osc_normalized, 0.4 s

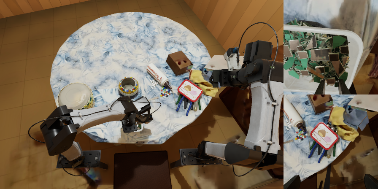R 272 -346 303, 46 3 -89, 3 -100 -2, 92. L 147 57 64, -1 1 -100, -98 -19 1, 20. Camera -88 17 867, 46 -3 -89, -2 -100 2

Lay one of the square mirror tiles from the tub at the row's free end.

[0.000, 0.000, 0.000, 0.000, 0.000, 0.000, -1.00, -0.001, -0.006, 0.002, 0.004, -0.001, 0.000, 0.67]
